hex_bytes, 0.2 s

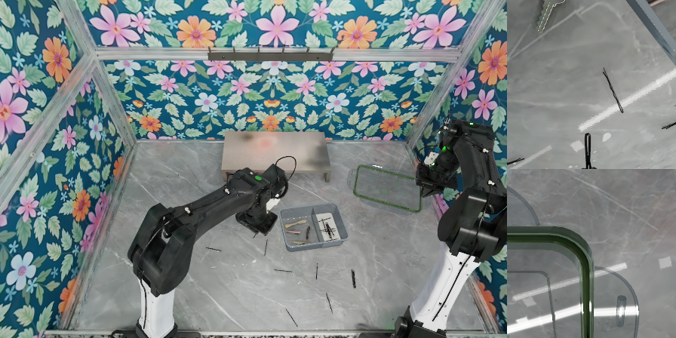R 512 731 499, -1 100 -2, 94 0 -34, 1. L 15 777 404, 6 100 7, 83 -2 -56, 1. Camera 886, 0 78 63, 100 0 0

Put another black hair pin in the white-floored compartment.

800800800800800800FFF9CDA3A82D75692F563FFF
